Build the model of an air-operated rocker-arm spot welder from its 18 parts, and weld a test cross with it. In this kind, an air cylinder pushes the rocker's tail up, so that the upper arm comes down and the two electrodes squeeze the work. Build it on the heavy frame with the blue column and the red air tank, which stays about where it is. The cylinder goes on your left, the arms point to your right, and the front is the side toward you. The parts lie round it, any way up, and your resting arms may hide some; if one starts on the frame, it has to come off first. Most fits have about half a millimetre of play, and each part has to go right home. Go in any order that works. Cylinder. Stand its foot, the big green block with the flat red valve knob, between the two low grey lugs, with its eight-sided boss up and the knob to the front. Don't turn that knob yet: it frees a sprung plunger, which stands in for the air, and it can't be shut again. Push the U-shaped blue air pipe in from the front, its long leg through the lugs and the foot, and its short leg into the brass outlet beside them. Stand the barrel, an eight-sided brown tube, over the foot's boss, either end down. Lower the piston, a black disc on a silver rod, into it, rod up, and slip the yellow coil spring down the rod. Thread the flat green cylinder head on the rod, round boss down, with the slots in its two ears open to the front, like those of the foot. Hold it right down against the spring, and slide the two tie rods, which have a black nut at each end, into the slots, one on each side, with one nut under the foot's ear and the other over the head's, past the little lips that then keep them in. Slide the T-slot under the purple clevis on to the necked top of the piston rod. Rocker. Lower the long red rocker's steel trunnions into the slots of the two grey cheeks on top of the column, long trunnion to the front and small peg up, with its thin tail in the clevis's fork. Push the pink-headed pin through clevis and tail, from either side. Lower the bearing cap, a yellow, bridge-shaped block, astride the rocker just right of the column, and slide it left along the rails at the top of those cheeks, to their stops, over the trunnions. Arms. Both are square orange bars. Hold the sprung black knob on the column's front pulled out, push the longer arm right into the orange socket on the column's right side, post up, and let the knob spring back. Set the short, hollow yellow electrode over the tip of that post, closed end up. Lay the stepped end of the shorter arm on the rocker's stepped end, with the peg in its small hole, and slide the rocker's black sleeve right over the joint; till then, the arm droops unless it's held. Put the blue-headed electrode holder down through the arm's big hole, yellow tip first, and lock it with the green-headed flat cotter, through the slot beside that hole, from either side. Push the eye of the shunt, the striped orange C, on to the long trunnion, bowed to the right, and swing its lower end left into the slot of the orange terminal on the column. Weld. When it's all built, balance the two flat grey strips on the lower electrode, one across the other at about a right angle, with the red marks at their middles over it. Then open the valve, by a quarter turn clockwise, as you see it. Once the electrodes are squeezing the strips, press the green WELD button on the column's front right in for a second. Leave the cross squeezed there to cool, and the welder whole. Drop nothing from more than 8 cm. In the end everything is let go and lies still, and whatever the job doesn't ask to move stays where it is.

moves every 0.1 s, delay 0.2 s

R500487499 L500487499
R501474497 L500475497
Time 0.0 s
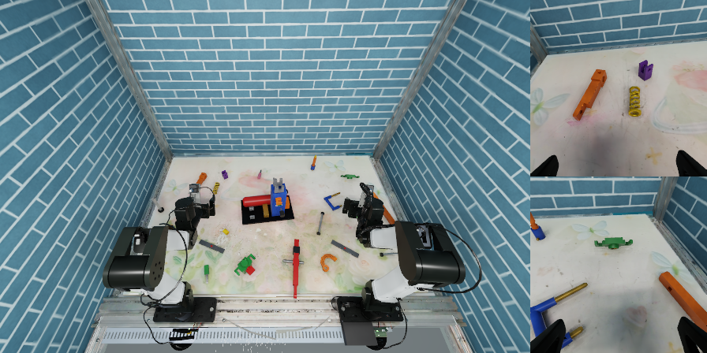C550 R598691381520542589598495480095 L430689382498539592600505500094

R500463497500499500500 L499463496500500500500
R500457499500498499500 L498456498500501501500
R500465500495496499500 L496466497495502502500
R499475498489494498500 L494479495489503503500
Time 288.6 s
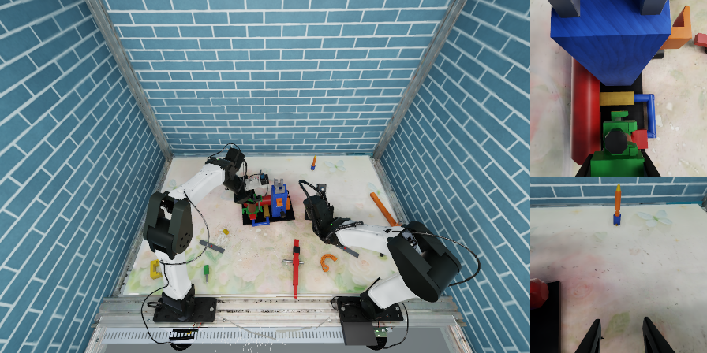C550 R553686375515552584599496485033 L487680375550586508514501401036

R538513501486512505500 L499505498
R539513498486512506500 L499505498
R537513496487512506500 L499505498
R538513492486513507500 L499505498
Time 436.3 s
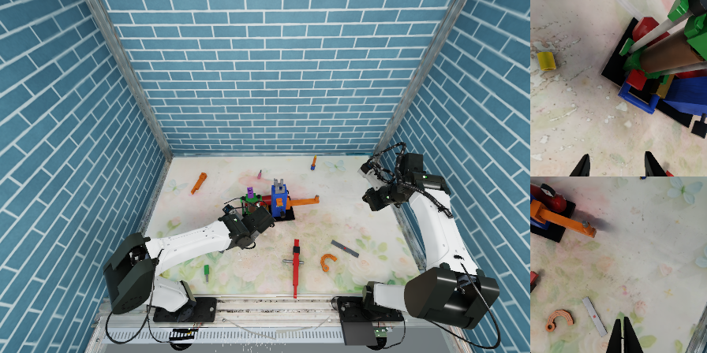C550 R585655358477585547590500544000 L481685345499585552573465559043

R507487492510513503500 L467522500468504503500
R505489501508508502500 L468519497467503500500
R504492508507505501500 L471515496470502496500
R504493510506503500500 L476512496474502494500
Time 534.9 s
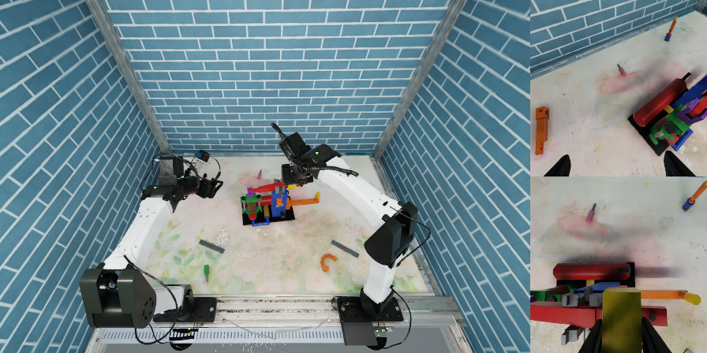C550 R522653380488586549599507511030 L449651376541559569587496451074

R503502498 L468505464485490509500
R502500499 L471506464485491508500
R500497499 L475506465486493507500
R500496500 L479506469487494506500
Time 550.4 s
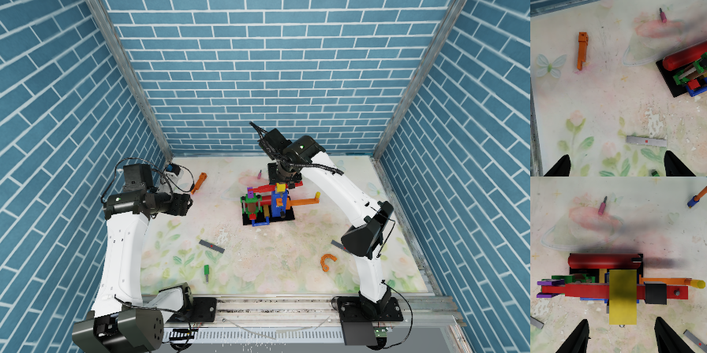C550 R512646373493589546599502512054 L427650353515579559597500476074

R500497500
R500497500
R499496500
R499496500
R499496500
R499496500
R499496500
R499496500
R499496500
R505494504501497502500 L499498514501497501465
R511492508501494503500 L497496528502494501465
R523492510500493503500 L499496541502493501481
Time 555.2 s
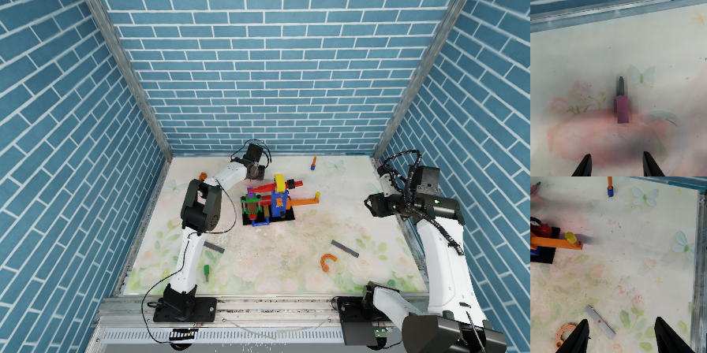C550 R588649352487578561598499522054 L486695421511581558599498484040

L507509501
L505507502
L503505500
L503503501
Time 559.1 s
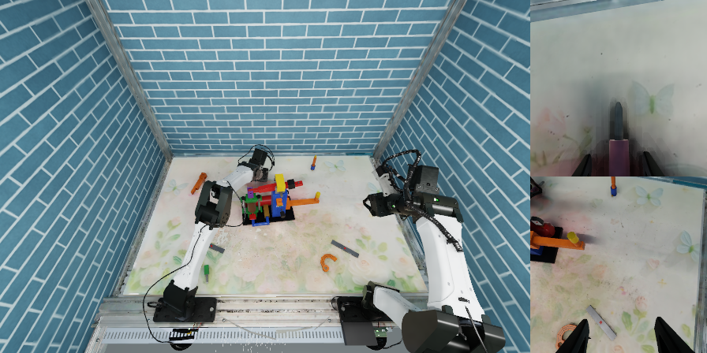C550 R588650353485578561597501523054 L489710432509580559599500486040

L501502498
L501502498
L500502498
L500502498
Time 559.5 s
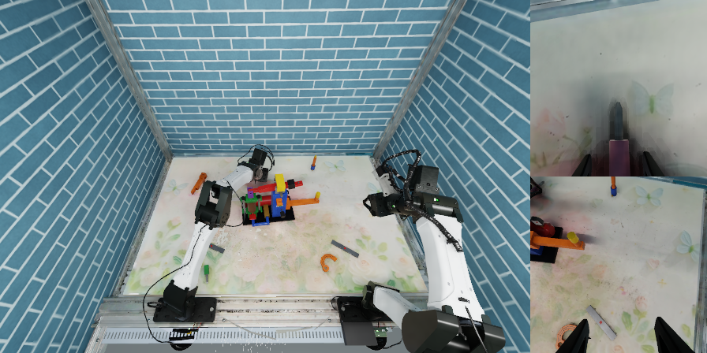C550 R588650353485578561597501523054 L490710431510581559599499485040

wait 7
L501501498
L501501497
hold
hold
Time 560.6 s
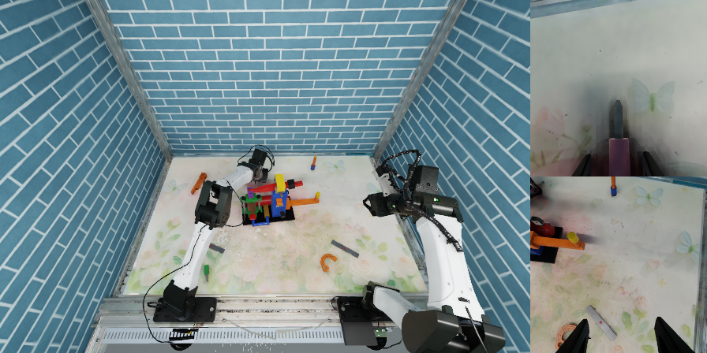C550 R588650353485578561597501523054 L490711431509581558599500485040

hold
hold
L499499499499499500460
L499499499499500500460
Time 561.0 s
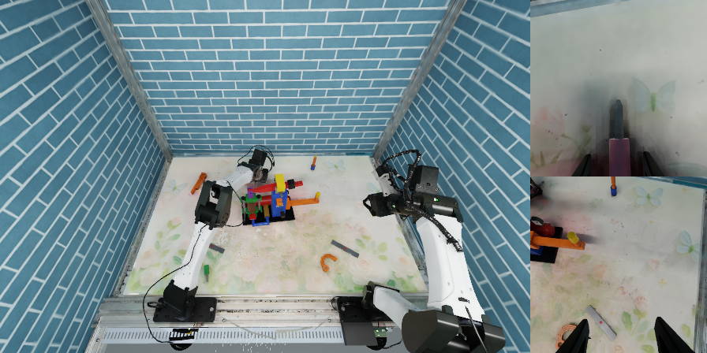C550 R588650353485578561597501523054 L490711431509581558599500485040

L501499498499500500483
L501499498499500499486
L501499499499500499486
L501499499499500499486
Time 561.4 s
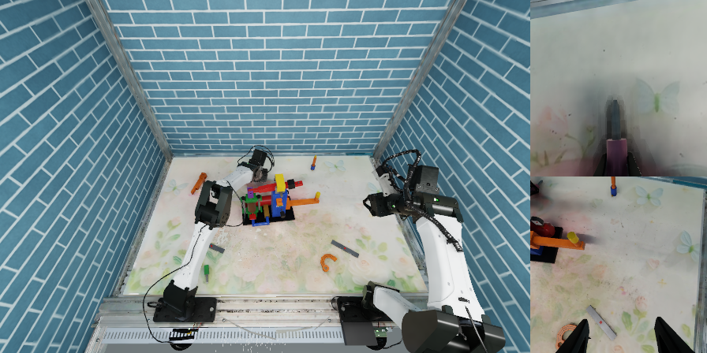C550 R588650353485578561597501523054 L489711431508581559599501485014

hold
L501499498
L501499499
hold
L501499499
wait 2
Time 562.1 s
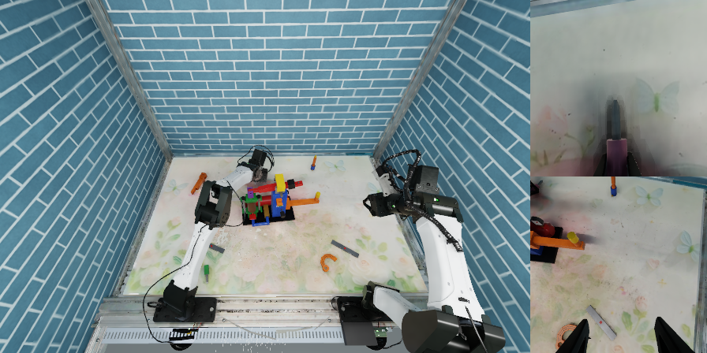C550 R588650353485578561597501523054 L489711431508581558599500486014

hold
hold
L499498498499500501490
L498497495498500502490
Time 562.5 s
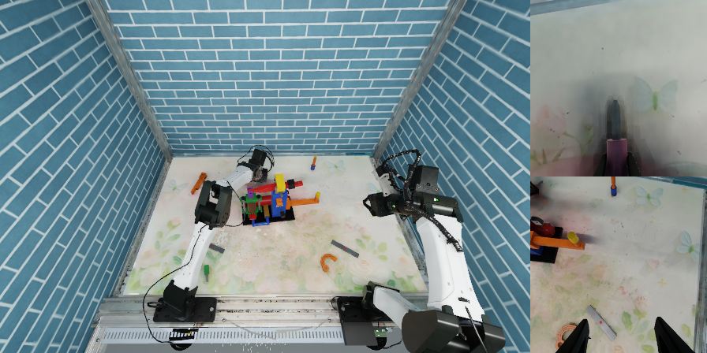C550 R588650353485578561597501523054 L489711431509581558599499485014

L495490495498499503490
L493483496499497504490
L492465494501495505490
L492447494505493506490
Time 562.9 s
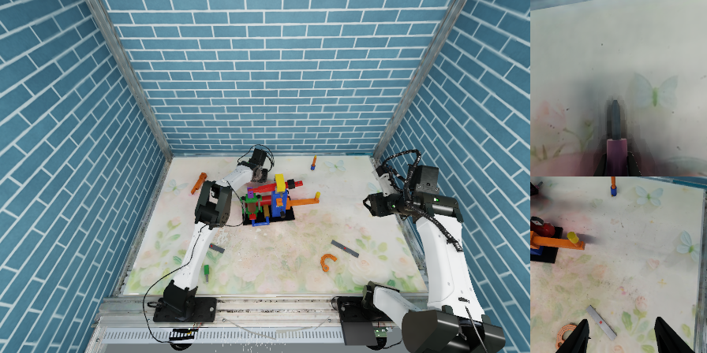C550 R588650353485578561597501523054 L489711430509583555599500485014

L492428492510492507490
L494411493515491507490
L496424499516492505490
L493428495515492506490
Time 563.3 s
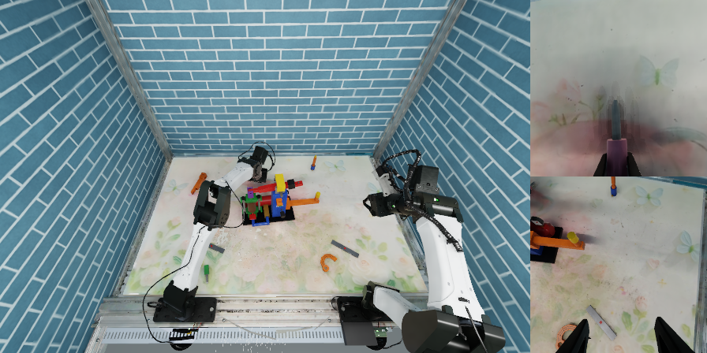C550 R588650353485578561597501523054 L487704424502585552599505489014

L489437490514491507490
L485436483513490509490
L485425480515490508490
L484417479518490507490
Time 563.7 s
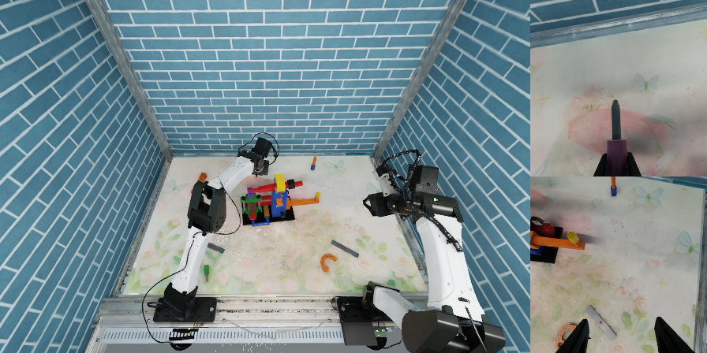C550 R588650353485578561597501523054 L487684419494580560599512494014

L481417477518489506490
L478422475518488507490
L476427474517488507490
L474434469516487507490
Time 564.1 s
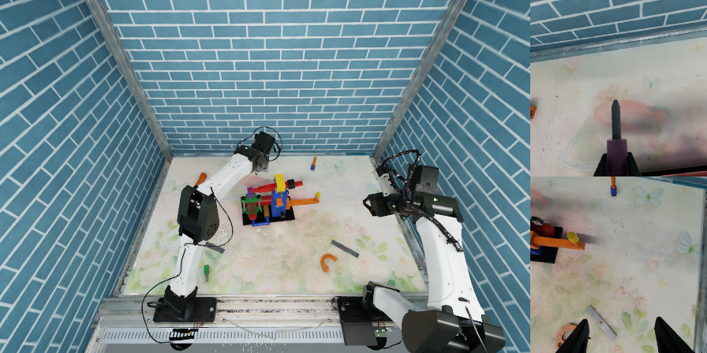C550 R588650353485578561597501523054 L485665412488573567599516500014

L472437465515487506490
L478456461511487506490
L484473459507488506490
L490489463504490506490
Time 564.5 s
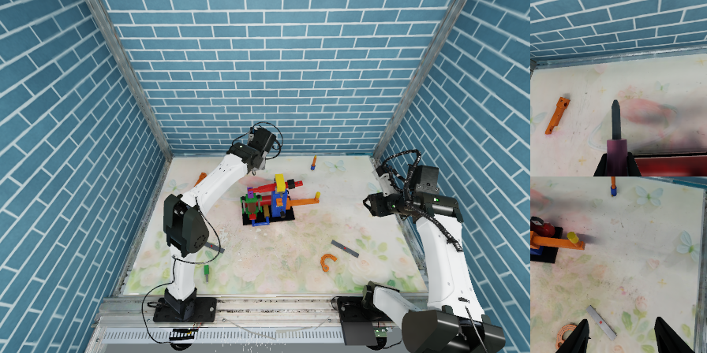C550 R588650353485578561597501523054 L479647399478565573597521511014

L493501464502491507490
L493505464501491508490
L493503465502491507490
L491499463503492508490
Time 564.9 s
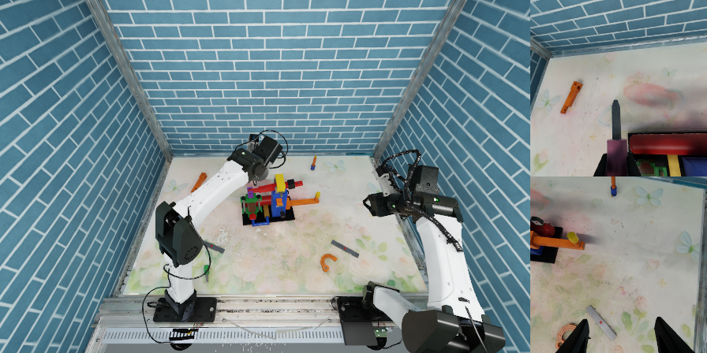C550 R588650353485578561597501523054 L480649386471567568595527513014

L488498461504492510490
L487496463505493510490
L486495463507495511490
L486495462508496512490
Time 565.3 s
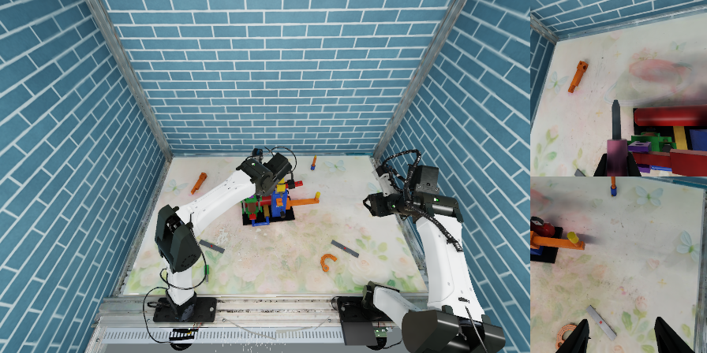C550 R588650353485578561597501523054 L481653374465568564593534514014

L486493467509496512490
L496499473509499509490
L502507479509501506490
L505511483508502505490
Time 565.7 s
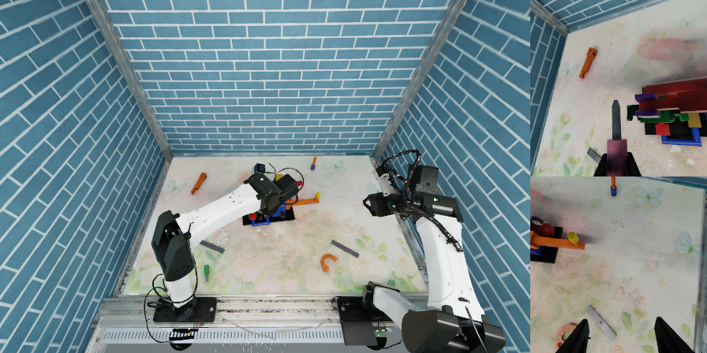C550 R588650353485578561597501523054 L480656361459565564590542515014

L508511493507503503490
L509508502506503501490
L509509507505503501490
L509509507504504502490
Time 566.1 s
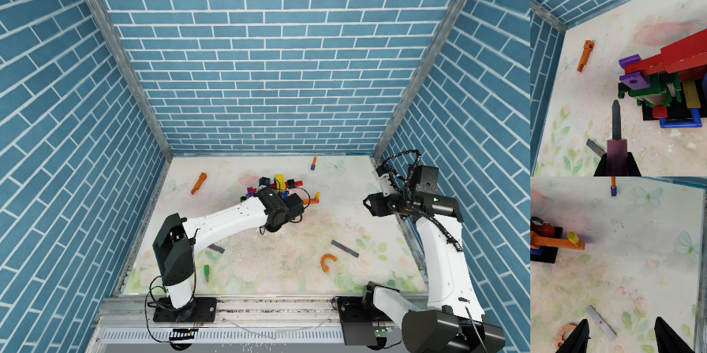C550 R588650353485578561597501523054 L483662354459564564588546511014

L509511506503504503490
L508511505502504504490
L507509505502503504490
L503509507502502505490
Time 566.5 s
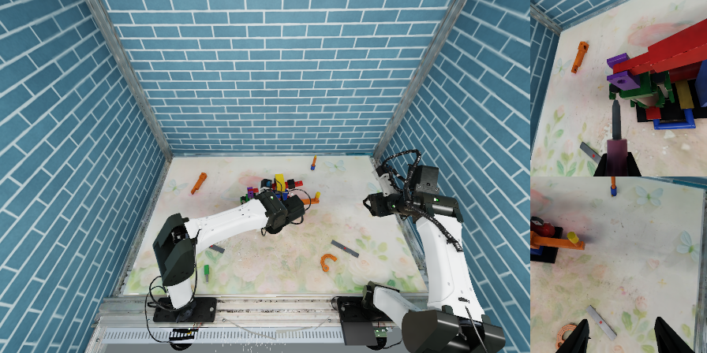C550 R588650353485578561597501523054 L485664354461564566589544510014

L499508508502501505490
L496508510502501506490
L494507511502500507490
L495506510502500506490
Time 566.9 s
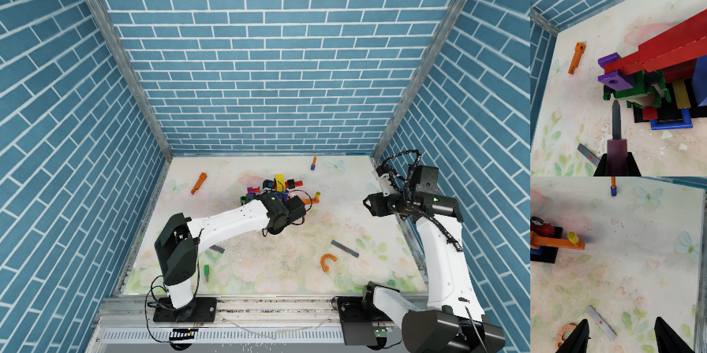C550 R588650353485578561597501523054 L486666355461565566589545508014

L496505509503500505490
L498504507503500505490
L498503506503500505490
L498503506503500505490
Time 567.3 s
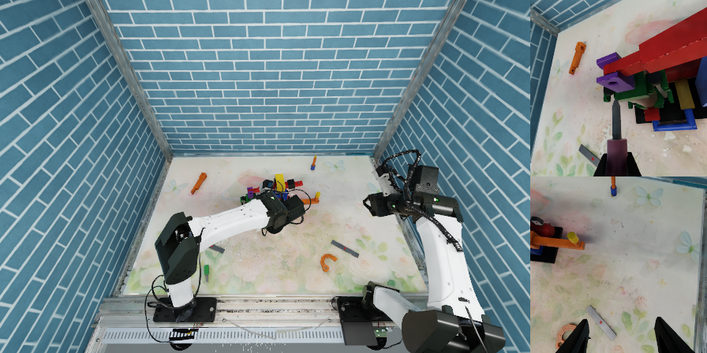C550 R588650353485578561597501523054 L485667356461565565588546508014

L498502506503500504490
L497501506504500504490
L497499505504500503490
L498498504503500503490
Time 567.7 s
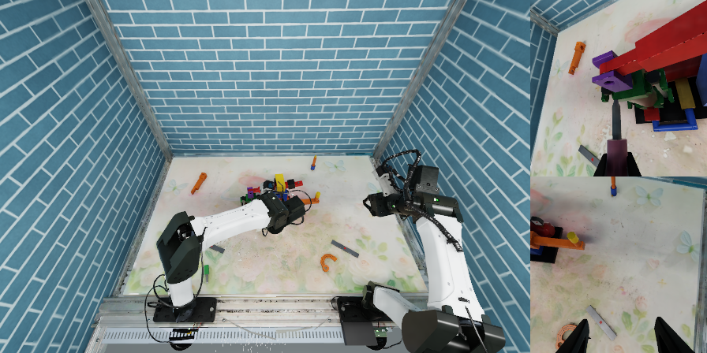C550 R588650353485578561597501523054 L485668356460564565588548507014

L499498503
L500499502
hold
hold
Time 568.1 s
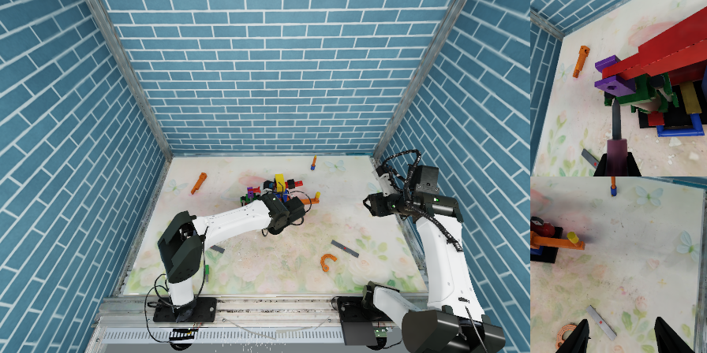C550 R588650353485578561597501523054 L484668357458561567586550509014

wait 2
L500499502
L500498504
L500497505501499500490
L501497506
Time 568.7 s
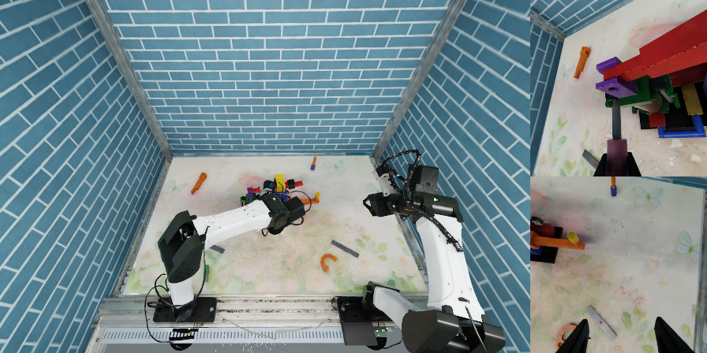C550 R588650353485578561597501523054 L484668357457561567586551509014

L502497505
L502497503
L502496502
L502496501
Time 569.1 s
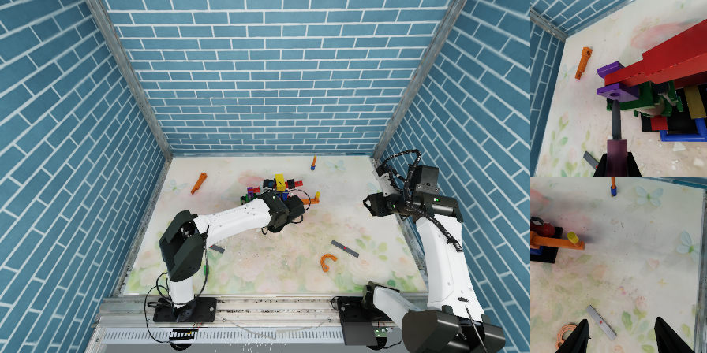C550 R588650353485578561597501523054 L484668359456560567585551510014

L502497501
L502497501
L502497501
L502498501
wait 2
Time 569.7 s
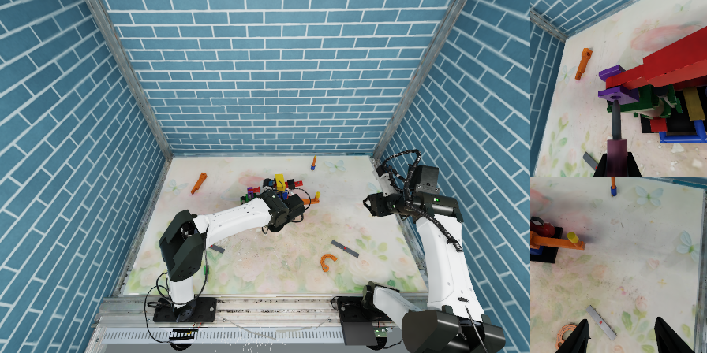C550 R588650353485578561597501523054 L484667359457560567586550510014

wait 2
L500500501
L500500502
L500500504
L499500505
L499500506500499500490
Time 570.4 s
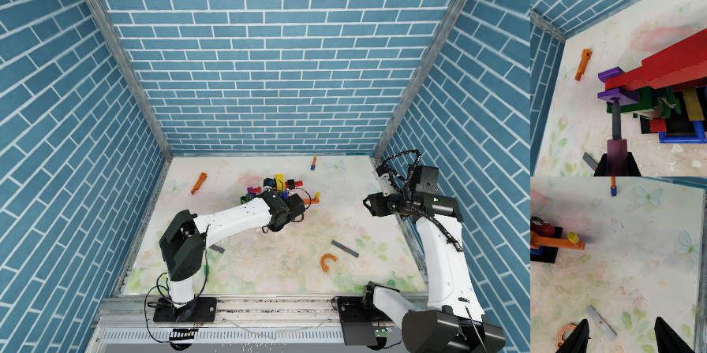C550 R588650353485578561597501523054 L484667359457560567586551510014

L500499505
L500499505
L499500505
L499500504
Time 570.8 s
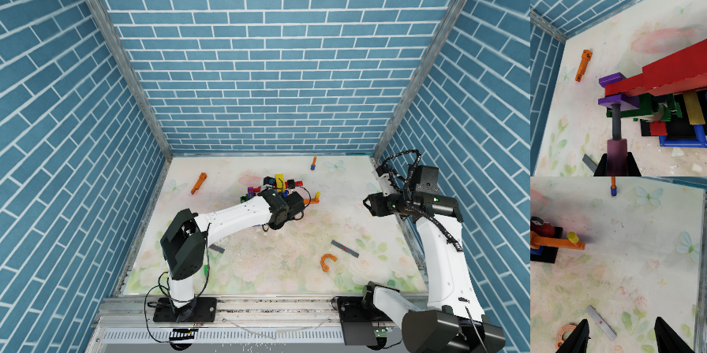C550 R588650353485578561597501523054 L484667361456560567586551510014

L500499503
hold
hold
hold
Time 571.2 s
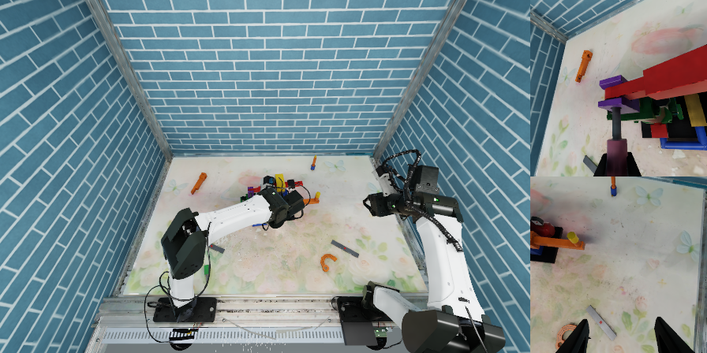C550 R588650353485578561597501523054 L484667362456560567585551510014

L500499502
L500499503
L500499504
L500499505
L499499505
L499499507
L499499509
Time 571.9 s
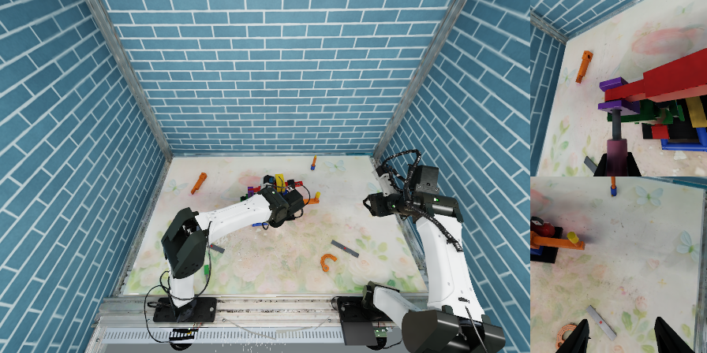C550 R588650353485578561597501523054 L484667362456560567585552509014

L499499510
L500499510
L500500511
L501500508
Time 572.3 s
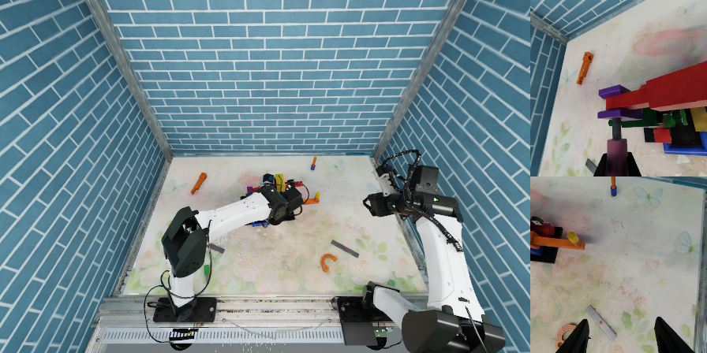C550 R588650353485578561597501523054 L483667364455560566585552509014

L501500507
L501500506
L501500506
L501500507
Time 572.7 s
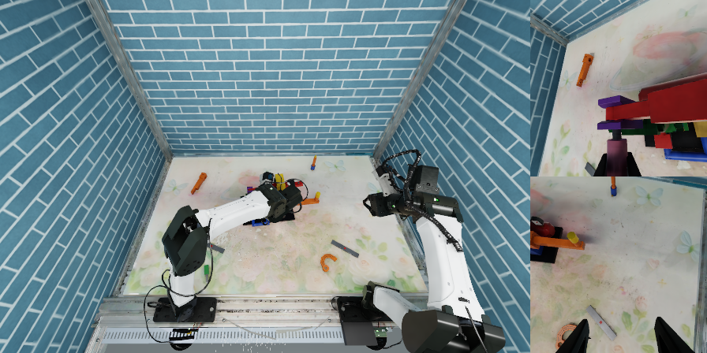C550 R588650353485578561597501523054 L483667366455560567585553509014

L500500507
L500499506
L500500505
L501500506
